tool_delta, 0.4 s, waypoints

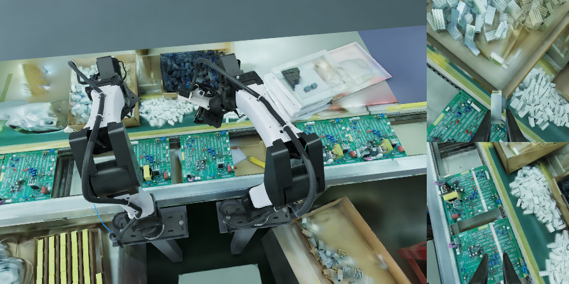R -44 684 468, -62 78 14, 22 1 97, 14. L -291 730 535, -19 89 42, 65 -20 73, 15. Camera 1106, 0 87 49, 100 -1 0

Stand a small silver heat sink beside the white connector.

R507501498501500502499 L479481462469524560485
